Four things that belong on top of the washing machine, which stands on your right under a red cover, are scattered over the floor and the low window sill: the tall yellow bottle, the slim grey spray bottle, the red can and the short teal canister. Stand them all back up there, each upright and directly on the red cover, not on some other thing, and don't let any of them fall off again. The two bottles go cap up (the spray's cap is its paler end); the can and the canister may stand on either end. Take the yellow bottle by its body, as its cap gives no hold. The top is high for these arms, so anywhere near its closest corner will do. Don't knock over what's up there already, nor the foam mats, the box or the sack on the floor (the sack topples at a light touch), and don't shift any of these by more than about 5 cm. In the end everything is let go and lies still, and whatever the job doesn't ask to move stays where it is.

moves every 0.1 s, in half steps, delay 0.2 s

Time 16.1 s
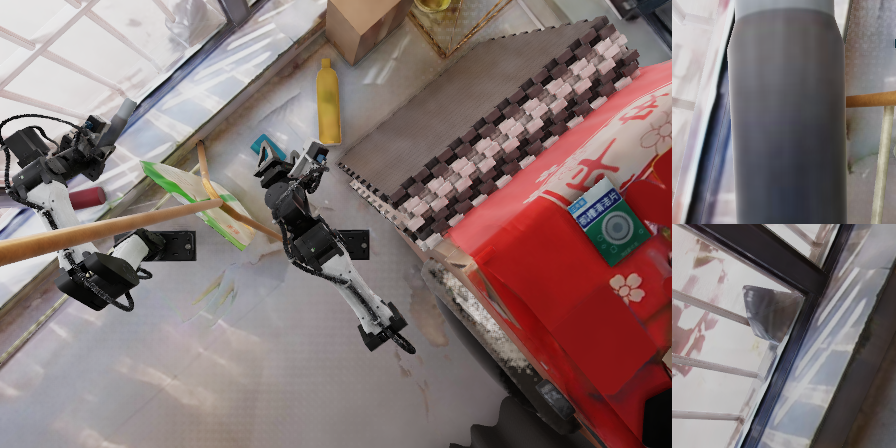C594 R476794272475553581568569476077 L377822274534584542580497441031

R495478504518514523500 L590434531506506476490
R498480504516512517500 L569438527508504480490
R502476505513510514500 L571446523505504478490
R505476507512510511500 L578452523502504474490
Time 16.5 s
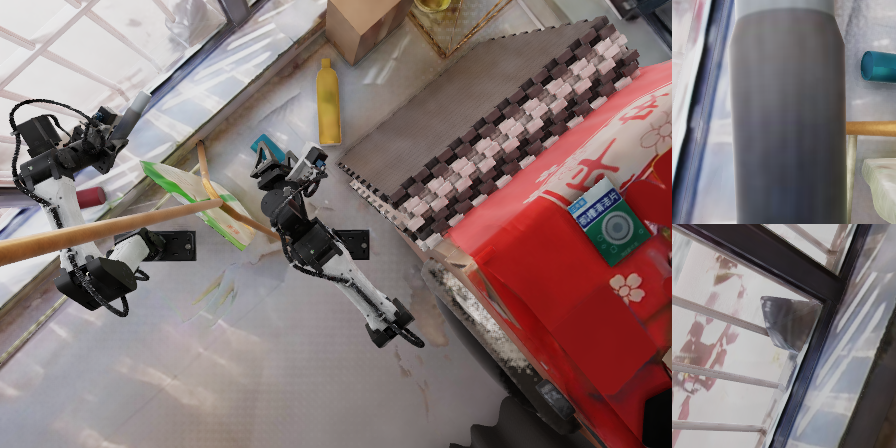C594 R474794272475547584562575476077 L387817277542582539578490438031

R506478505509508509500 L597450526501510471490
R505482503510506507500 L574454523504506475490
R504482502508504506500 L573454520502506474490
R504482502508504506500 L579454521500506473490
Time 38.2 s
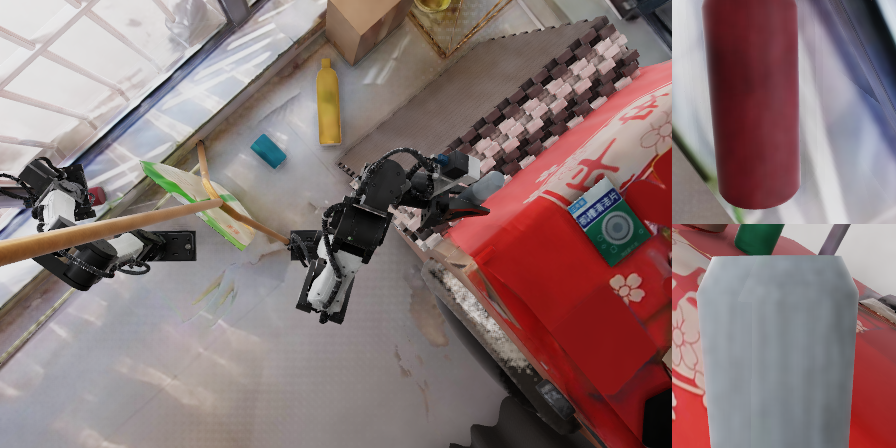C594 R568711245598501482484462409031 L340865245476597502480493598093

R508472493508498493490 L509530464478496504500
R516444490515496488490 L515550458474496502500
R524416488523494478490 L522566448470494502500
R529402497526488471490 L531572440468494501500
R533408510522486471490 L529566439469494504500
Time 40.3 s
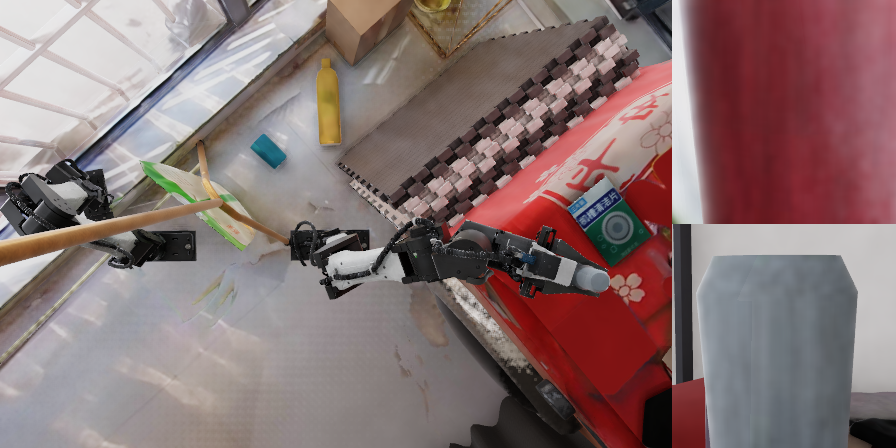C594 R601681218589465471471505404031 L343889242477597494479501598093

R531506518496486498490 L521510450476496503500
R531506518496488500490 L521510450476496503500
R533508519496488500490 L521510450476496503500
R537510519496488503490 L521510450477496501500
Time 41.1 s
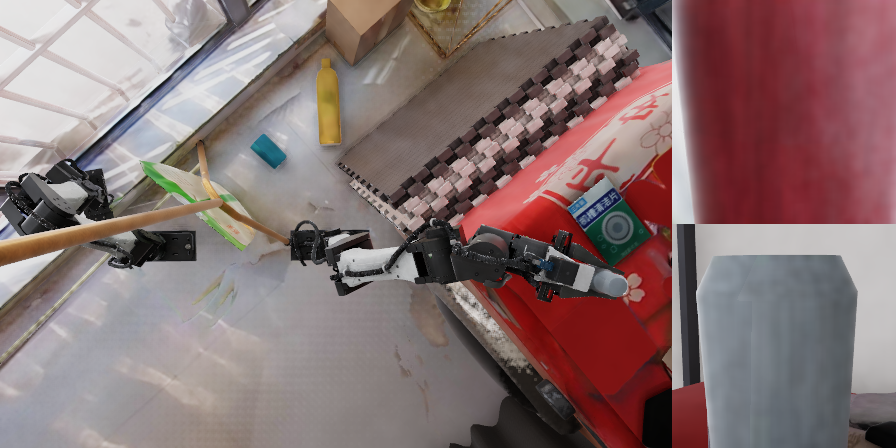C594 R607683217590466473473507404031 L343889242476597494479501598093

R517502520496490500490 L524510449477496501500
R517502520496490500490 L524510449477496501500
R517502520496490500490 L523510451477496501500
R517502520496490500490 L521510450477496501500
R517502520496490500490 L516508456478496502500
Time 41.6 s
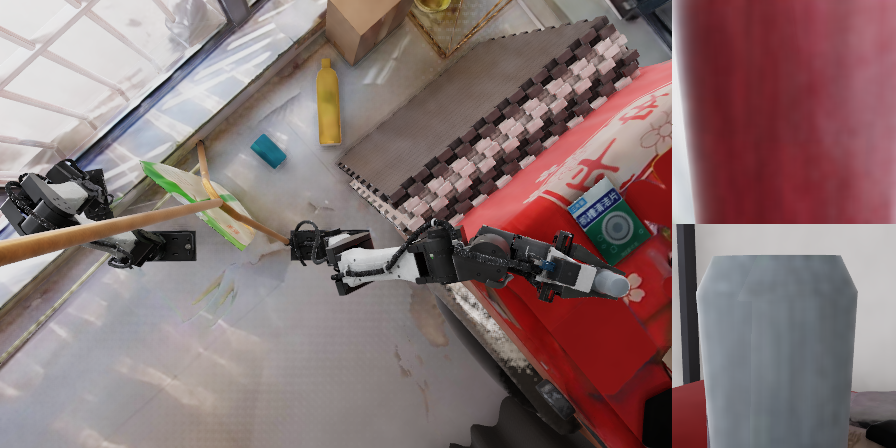C594 R607683217590466473473507404031 L343889242476597494479501598093

R513502518496492500490 L513504462480496503500
R511502514496492498490 L512504463480496503500
R509500514496494498490 L512504463480496503500
R509500514496494498490 L512504463480496503500
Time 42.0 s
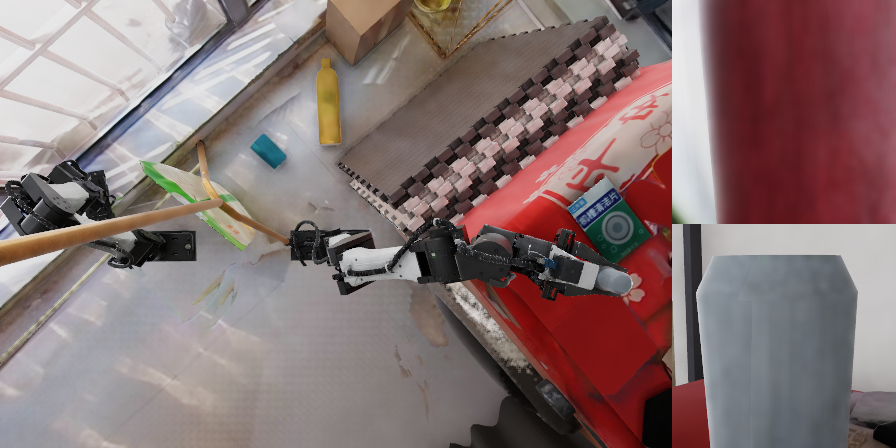C594 R608683218591467474475506403031 L344890241476597493479502598093

R508498511496494498490 L512504463481498502500
R508498511496494498490 L513504462481498502500
R506498510496494498490 L512504463481498502500
R506498510 L512504463483498502500
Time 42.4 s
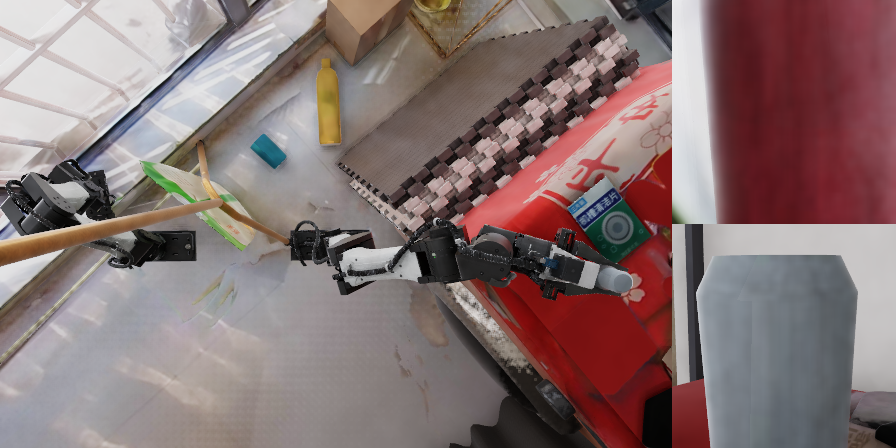C594 R608683218591467475475505403031 L344890241476597492479502598093

R506500510 L513504462481498502500
R506498510 L513504462481498502500
R506500510 L512504463483498502500
R506498510 L512504463483498502500
R506498510 L512504463483498502500
R506498510 L512504463481498502500
R506498510 L512504463483498502500
R506498510 L509504469483498502500
R507500508 L508504471486498502500
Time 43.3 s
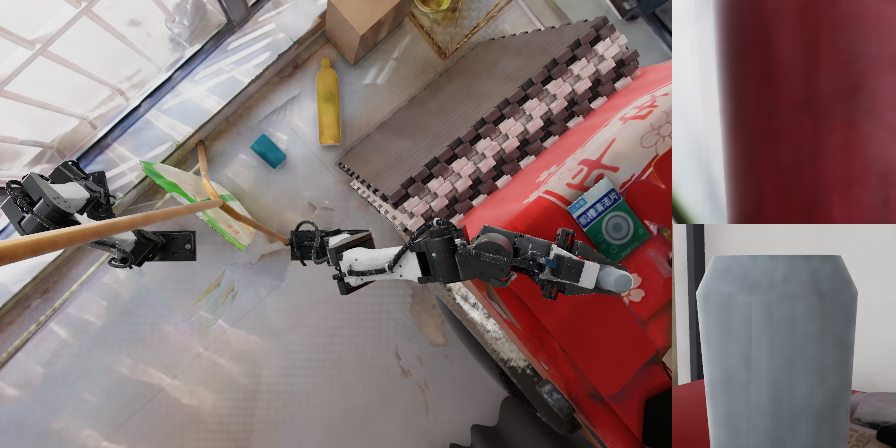C594 R608683218591467475476505403031 L344890240476597491479503598093

R506500505 L508504472486498502500
R504500505 L507502474486498502500
R504500505 L507502474486498502500
R507506504500500500490 L507502474487498503500
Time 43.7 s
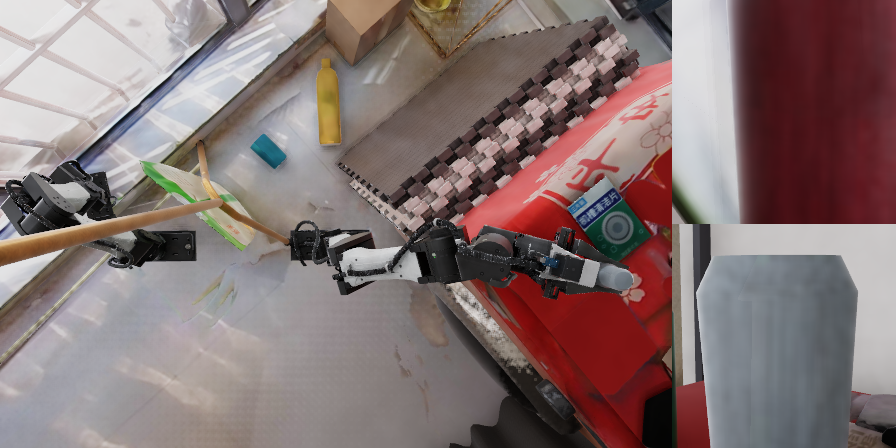C594 R609683219591466477477505403031 L345890240476597490478504598093

R511512506501500503490 L507502474487498503500
R513516505500500504490 L507502474486498502500
R512516504502500505490 L507502474487498503500
R512516504 L507502474487498503500
R514522503501500507490 L506502476487498503500
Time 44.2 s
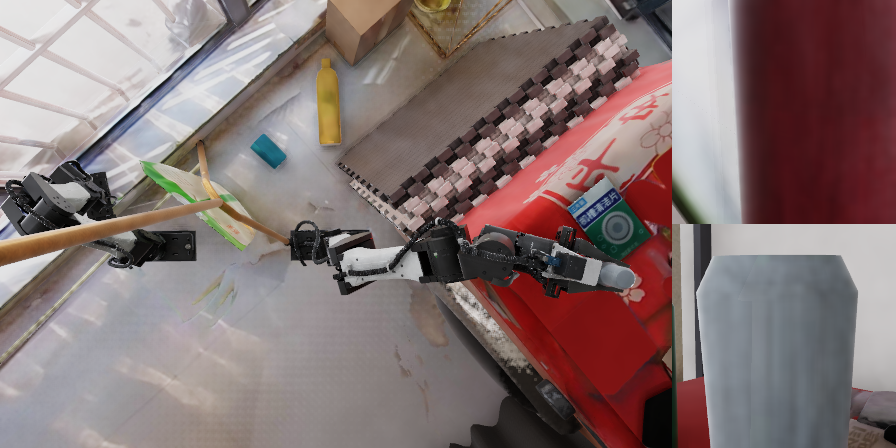C594 R609684219592467477477504403031 L345890239476597490478504598093

R516526504502500510490 L506502476487498503500
R518530505501500512490 L506502476487498503500
R516530504501500512490 L506502476487498503500
R515530501503500513490 L506502476487498503500
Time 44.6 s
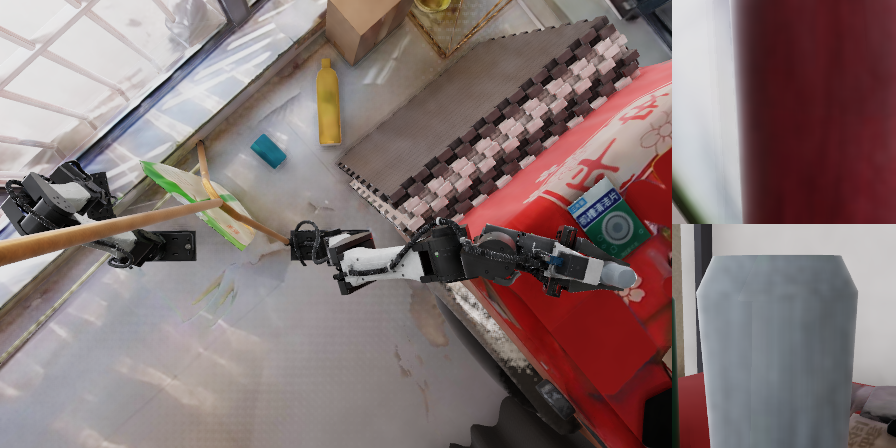C594 R610686220592469477478504403031 L345890239476597490478504598093

R513532500503500513490 L507502479487498503500
R512528499503500513490 L506502483491498500500
R510526498503502511490 L506500489
R508526497503502511490 L505500491
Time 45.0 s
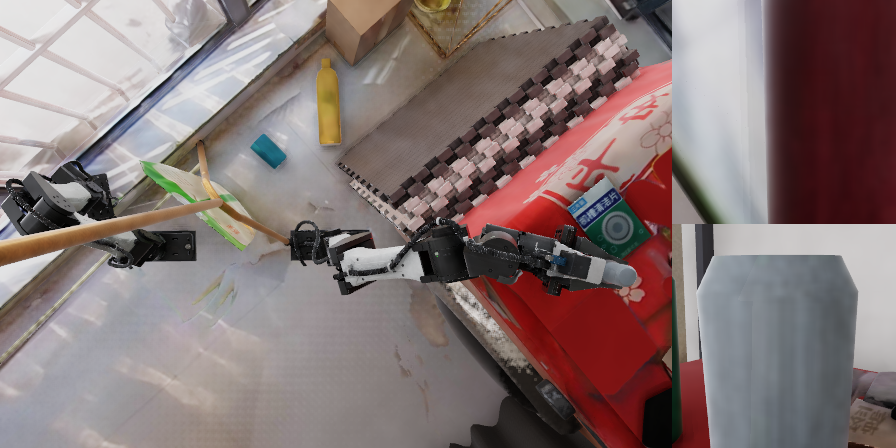C594 R611688220594473478478504403031 L345890238475596487478507597093

R507524495503502511490 L505500491
R507526495503502511490 L505500491
R505522494504502509490 L505500491
R505520496504502509490 L505500491
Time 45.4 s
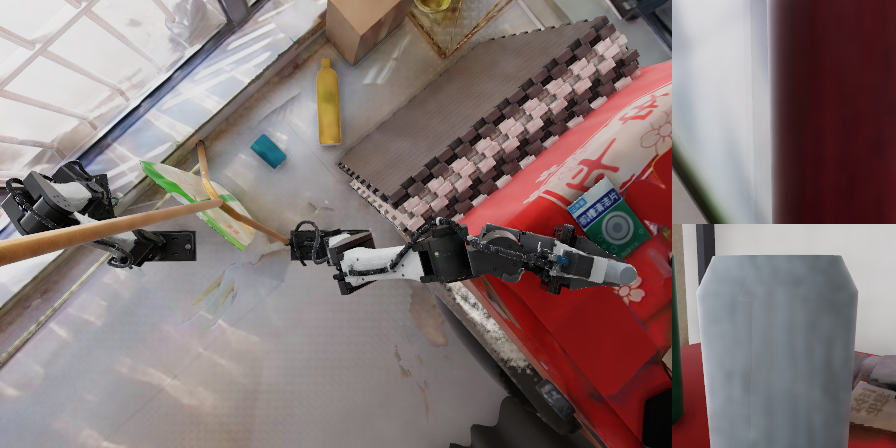C594 R612691220595478478478504402031 L345890237474596486478508597093

R505522496504504509490 L506500492
R505522494502504510490 L506500492
R505522494502504510490 L505500494
R500500500500500500490 L505500494
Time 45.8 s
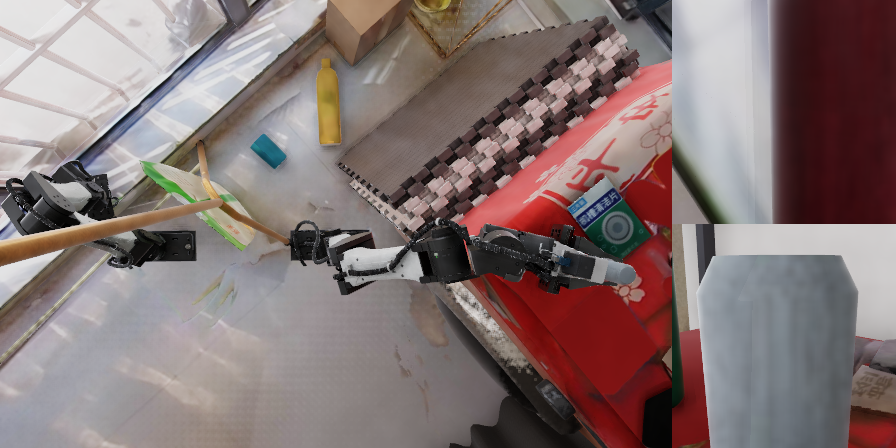C594 R612694220596482478479504402031 L345890237474596486478508597093

L505500496
L505500496
L505500496
L503500495
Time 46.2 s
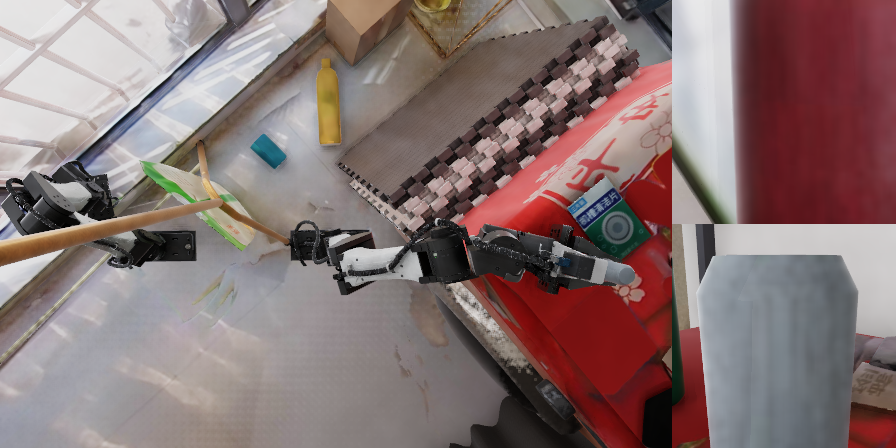C594 R612695220596483478479505402031 L345890237475596485478509597093

L505500496
L505500496
L505500496
L505500496
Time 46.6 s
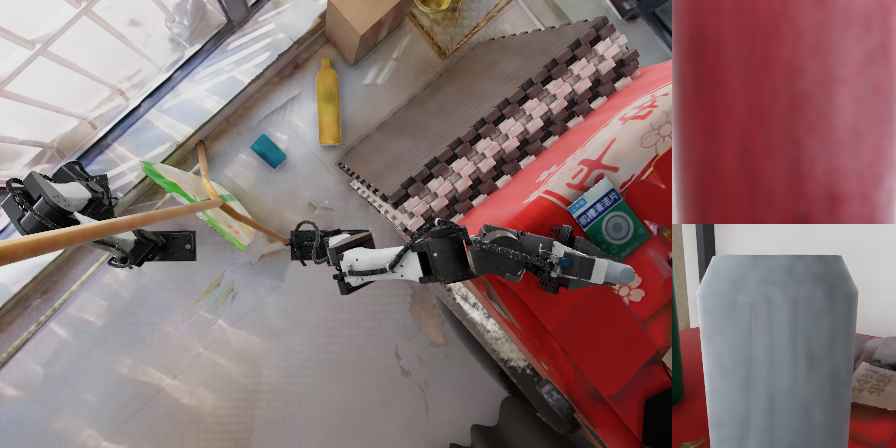C594 R612695220596483478479505402031 L345890237475596485478509597093

L503500495
L491492495505498503500
L477484497512498506500
L472482501516500508500
L464478513520504510500
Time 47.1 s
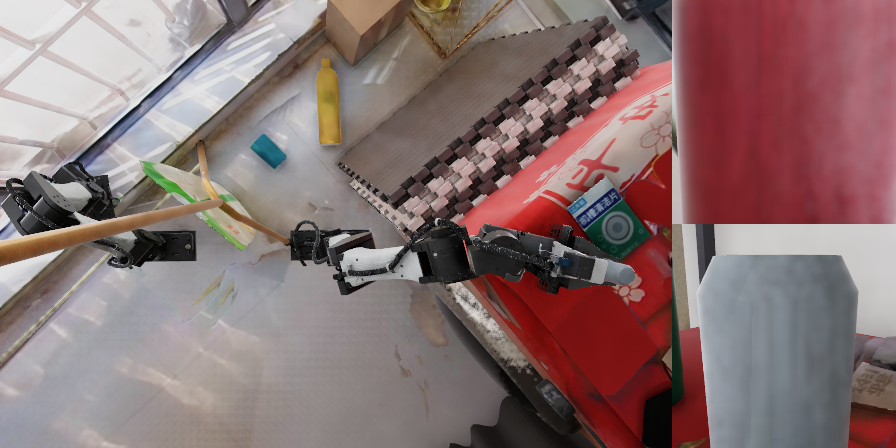C594 R612695220596483478479505402031 L346890236476596484477510597093

L461480527524508510500
L466482530522508509460
L472486528518508509460
L478486529514508507460
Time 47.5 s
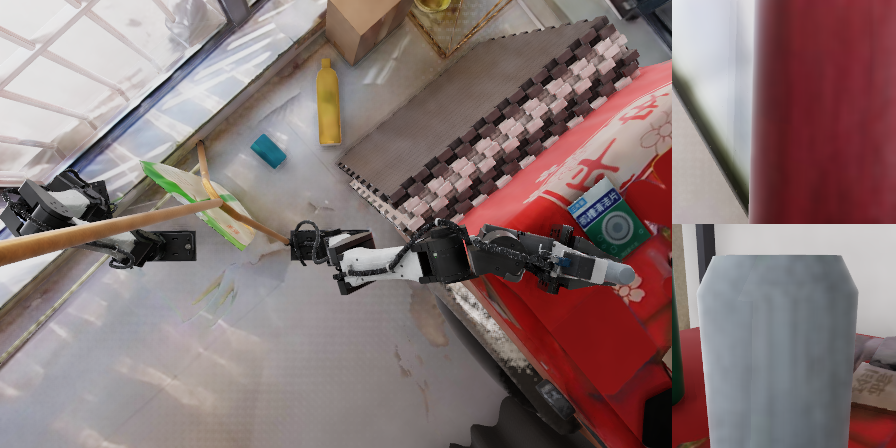C594 R612695220596483478479505402031 L344889233475596486474507596084

L479486527514508507460
L480486526512506506460
L478486525512506508460
L478486525512506508460
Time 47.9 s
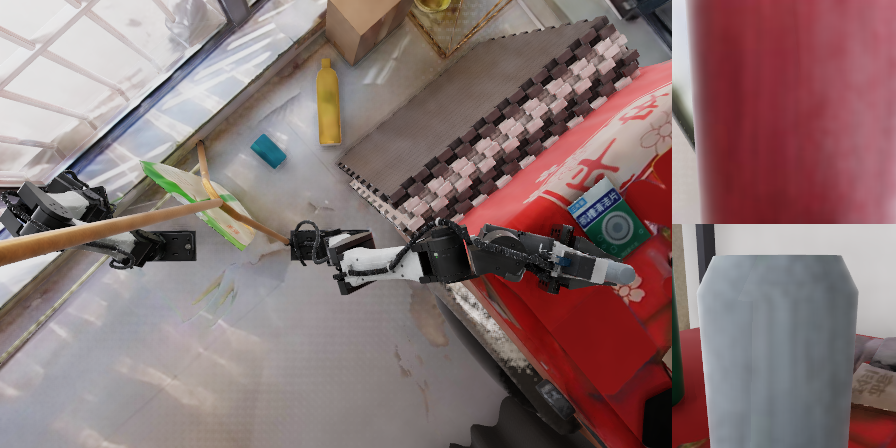C594 R612695220596483478479505402031 L344889233475596489475505597046

L478486525512506508460
L479486523512506508490
L479486523512506508490
L479486523512506508490
L479486523512506508490
L479486523512506508490
L479488523512504508490
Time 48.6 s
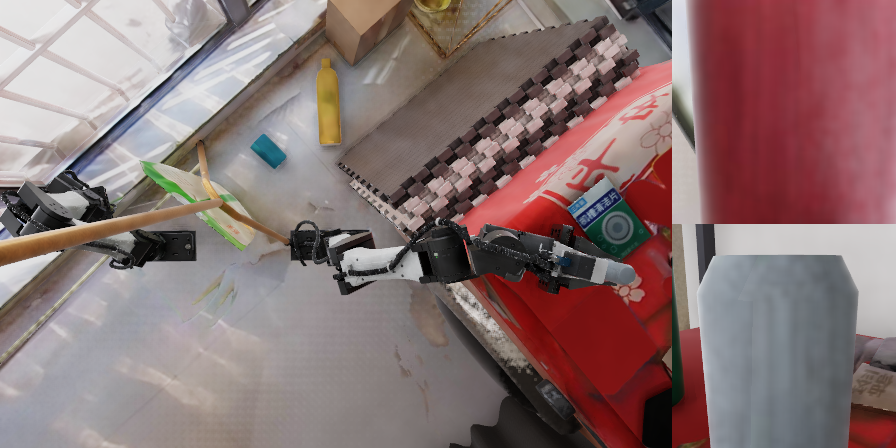C594 R612695220596483478479505402031 L344889233475596489476505597046

L482492518508502506490
L488496510505502503490
L492496507
L491496504
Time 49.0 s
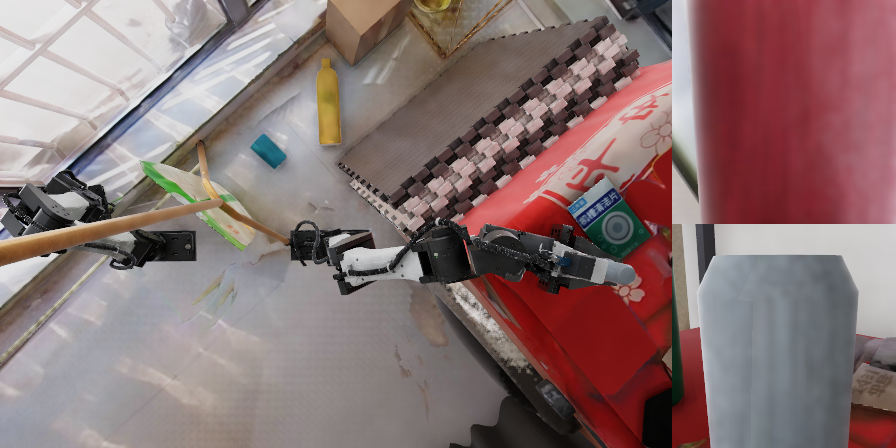C594 R612695220596483478479505402031 L342888236473596493478501597046

L490496506
L491498504
L493498505
L493498505
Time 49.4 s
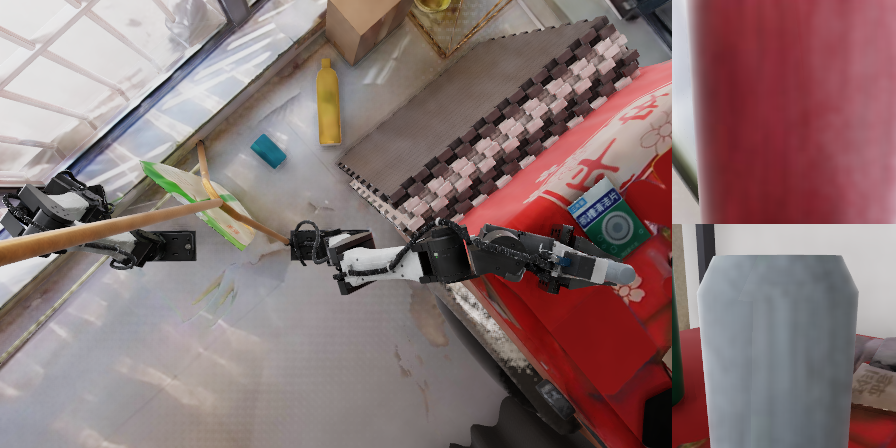C594 R612695220596483478479505402031 L342888236473596494478500598046

L493498505
L493496505
L493498505
L493498505
L493498505
L493498505
L493498505
L493498505
L494498503
L494498503
L494498503
R500500500500500500529 L494498503
R500500500500500500529 L494498503
R500500500500500500525 L494498503
L494498503
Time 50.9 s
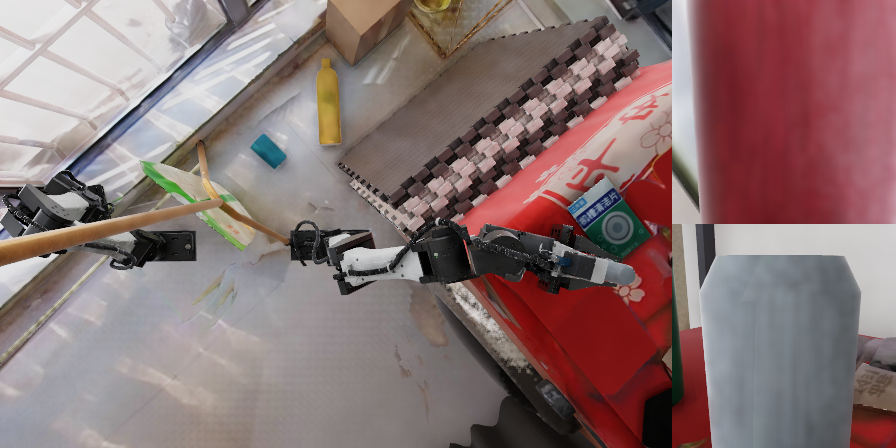C594 R612695220596483478479505402034 L342888236473596494478500598046

L495498504
L496498503
hold
R487496503 L499478502
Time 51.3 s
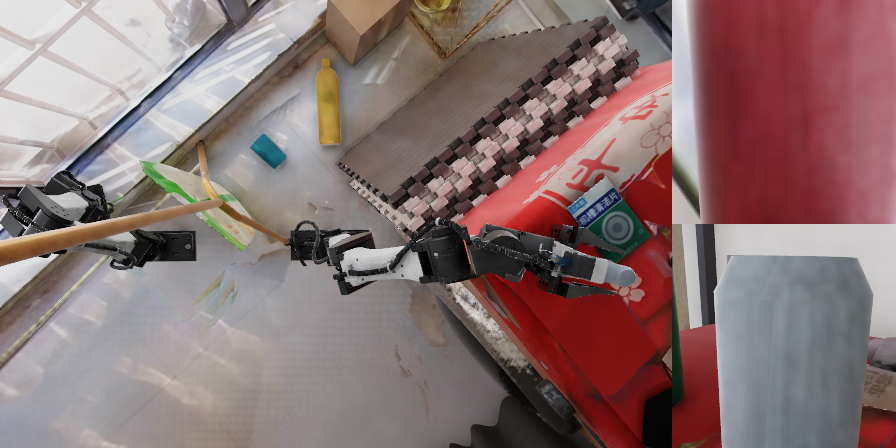C594 R612695220596483478479505402058 L342888236472596494478500598046

R472490506499500497500 L499458502
R462486508 L502434496
R450478506501500494500 L512424486496498495490
R445470501502502492500 L525448477492498489490
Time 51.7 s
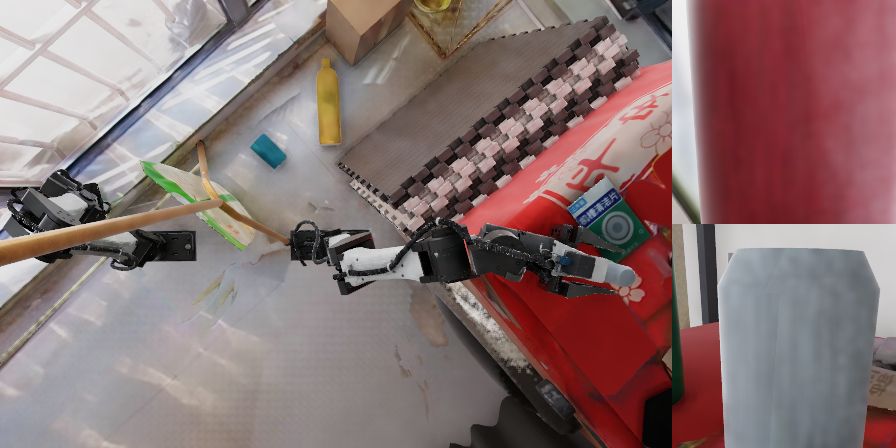C594 R613695221596483479479504402058 L339883238468595497478495597046

R438464497501502489500 L535456455489500483490
R436460494502504488500 L539460437488500480490
R439464496501504489500 L538456434490500481490
R422462502502502488500 L542448450493508483490
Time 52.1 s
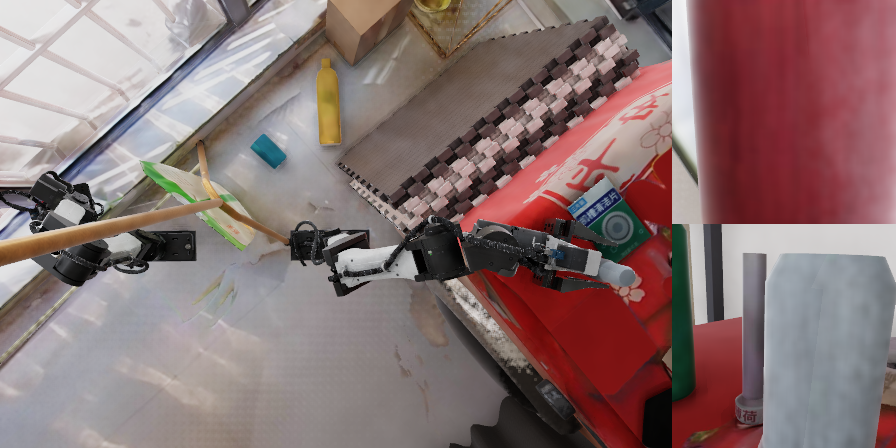C594 R609694223596483480480503402058 L338871236466594498477493597046

R407460510502498488500 L553448462495512479490
R405460509503498490500 L552454473495514479490
R399464513505490491536 L553452485497516480490
R399478517507482495536 L558450492499518479490
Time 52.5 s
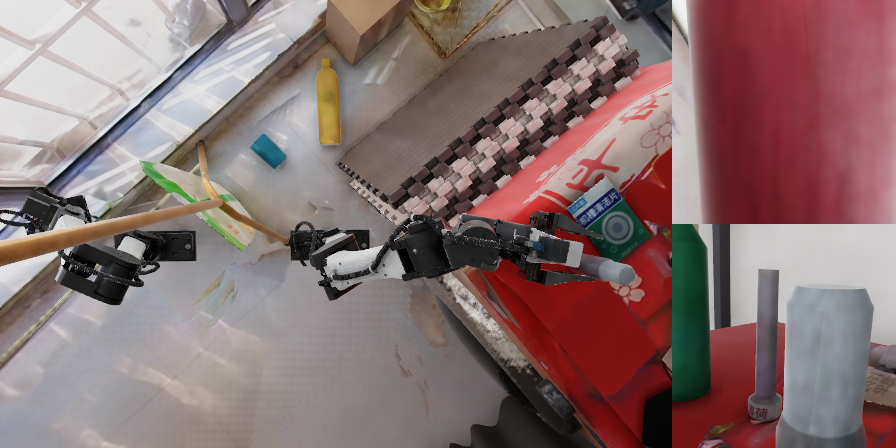C594 R602692226596480482482502402058 L340861229467595499476493597046

R401492525504478500519 L561450495501518480490
R412508526504474505500 L568444504504520479490
R428522530504472509500 L574442509507524479490
R445536532502472514500 L579442514507524479490
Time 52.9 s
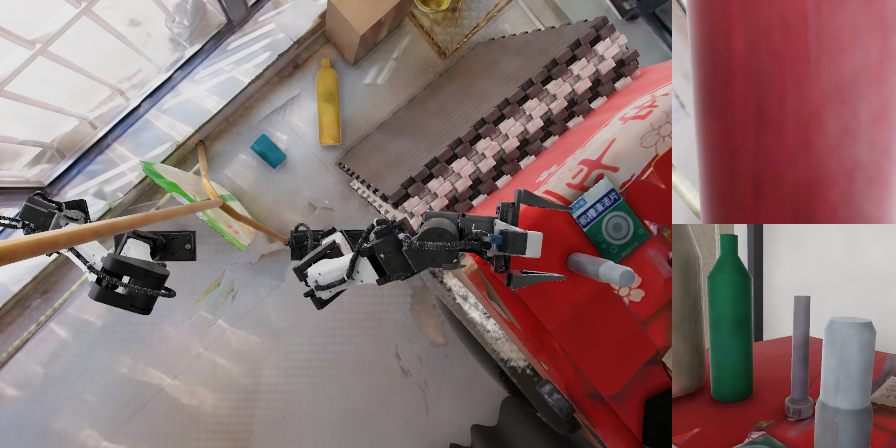C594 R588687232597476493494505400094 L345852229469595503483491598046

R455544535502470517500 L581442522507528477490
R458546537502468517500 L586444526507530477490
R457548539502466517500 L586442526510530476490
R461534532502470514500 L571458519507522479490
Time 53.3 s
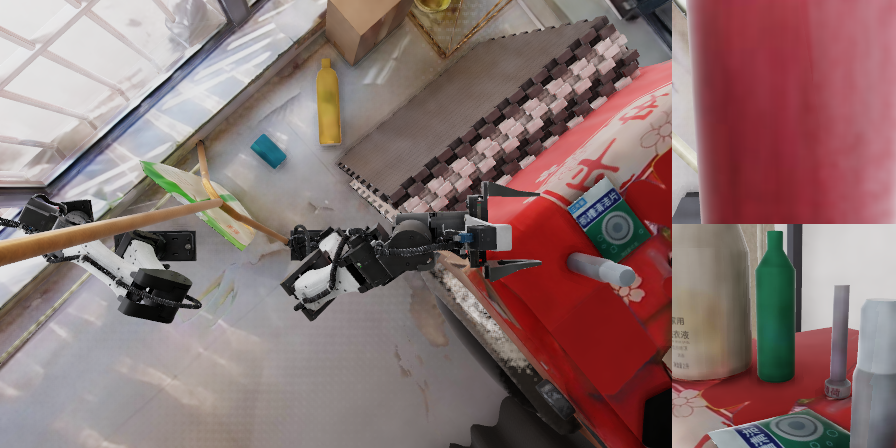C594 R580690238598479505506506400094 L352841232473596512493486599046

R460534529504470513500 L570456518508522480490
R459538531503468515500 L571454523508526480490
R454544537505464516500 L576440531511528479490
R459536526504470513500 L561452525509522482490
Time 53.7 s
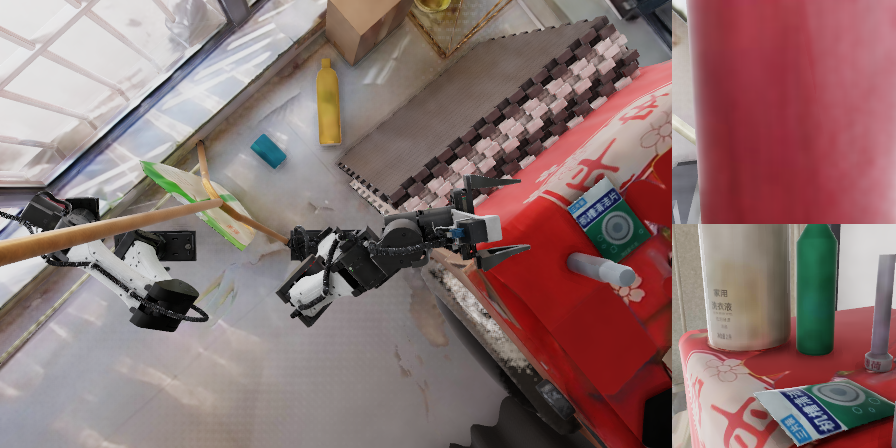C594 R576695243597485517518507402094 L361833235480596519504481598046

R459538526504468513500 L561454525510522480490
R458544528505466516500 L566452525509522478490
R454550537504462518500 L572438535513526480490
R448554539505458521500 L573434542516528479490
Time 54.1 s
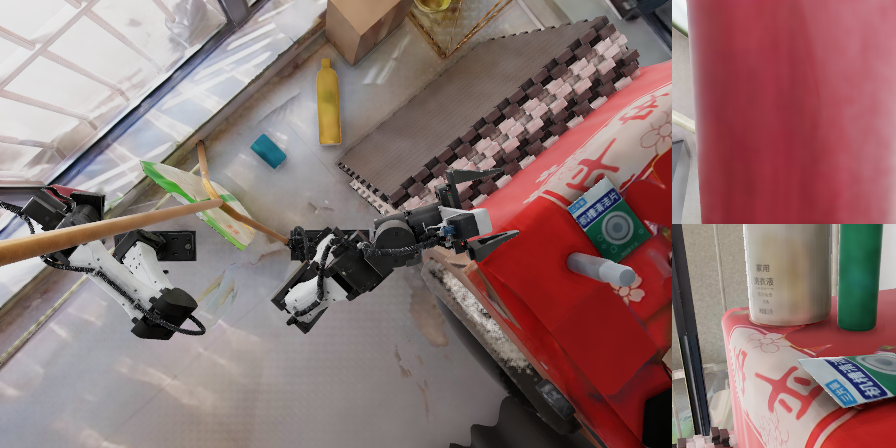C594 R572700247595489529530510405094 L368824240487595528517475595046

R448556540507458522500 L575440543513528475490
R449554537507460522500 L570448539511526474490
R444558539506458523500 L574450540511526474490
R441560539506456523500 L575454546509528473490
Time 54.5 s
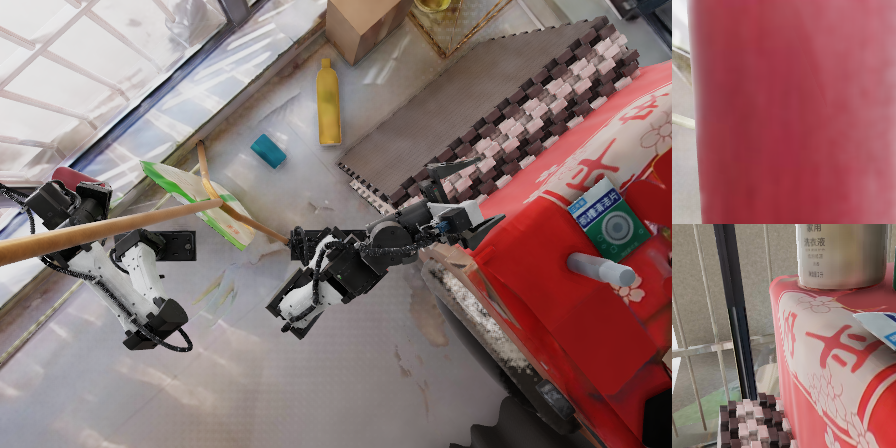C594 R567708253590496544544514412094 L376813247496592538532465588046

R444554534507460522500 L569464540508526475490
R440554537508458524500 L570466543509528473490
R437554539508456524500 L574470545511530474490
R442548533506460523500 L568472542512526477490
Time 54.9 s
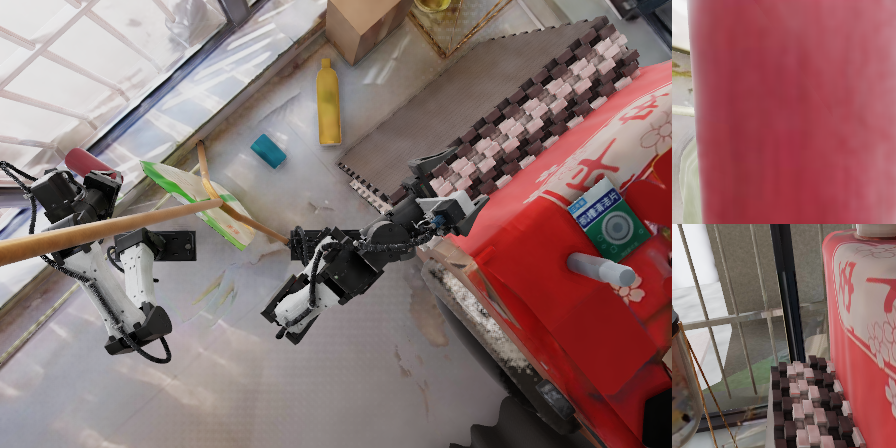C594 R561717258581504559557520420094 L386807253509589544543457579046

R440550534506460523500 L571470550514528478490
R434552536507458526500 L574468557518530478490
R441546528506462523500 L566468555517528480490
R435544530508460524500 L570470556518528478490
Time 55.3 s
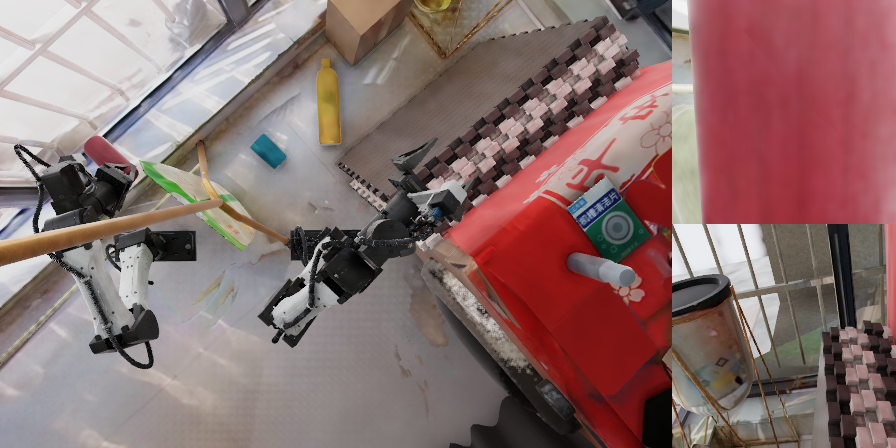C594 R555725264569511572567528431094 L395804257524586544551450570046

R432544530508458524500 L575468559521530477490
R440538525507464522500 L571470555520528479490
R437534526510464521500 L578468554521530477490
R433534529511462522500 L584468555521532477490
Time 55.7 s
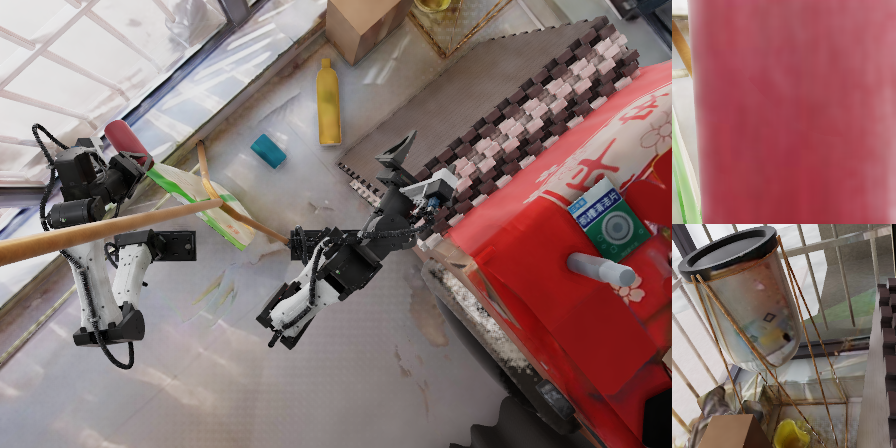C594 R549733269556517581573535442094 L403803263535583544556444561046

R435526525510464519500 L578472549518530478490
R433522526510462519500 L582472549521532477490
R431520529512460520500 L589472550522534475490
R436518523510464519500 L583474543520530479490
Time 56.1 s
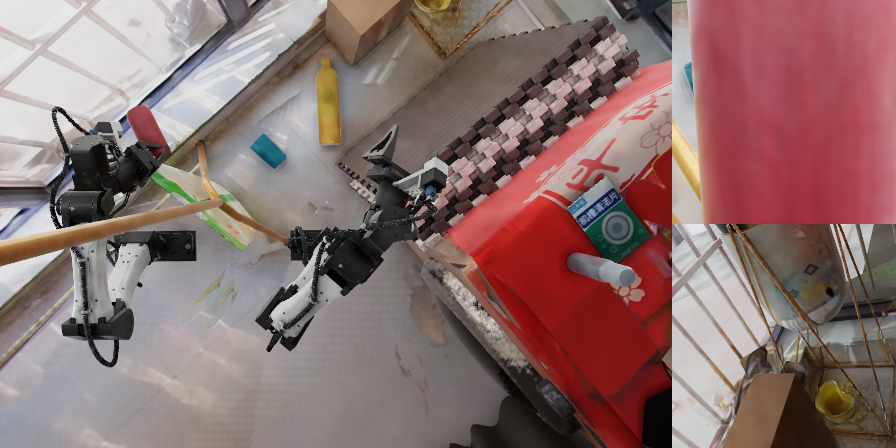C594 R543743273540523588576545453094 L414800268547577543561436547046

R432522523510462521500 L589476542521532477490
R429522524511460522500 L592476539522534475490
R434516520510464519500 L582482533518530478490
R433518521510462521500 L587486532519534476490
